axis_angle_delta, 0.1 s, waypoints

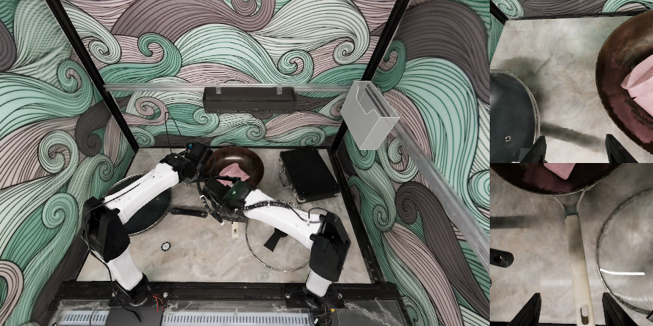R 234 -19 180, 35 7 -93, -7 -99 -10, 59. L 396 161 207, 58 26 -77, 18 -96 -19, 54. Camera -128 -71 880, 65 1 -76, 1 -100 -1

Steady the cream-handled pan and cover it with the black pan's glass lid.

right position: -0.9 -0.7 0.3; rotation: -0.54 0.27 0.80 12.0; gripper: 6.0
left position: -3.4 8.2 0.5; rotation: -0.13 -0.07 0.99 22.6; gripper: 5.5
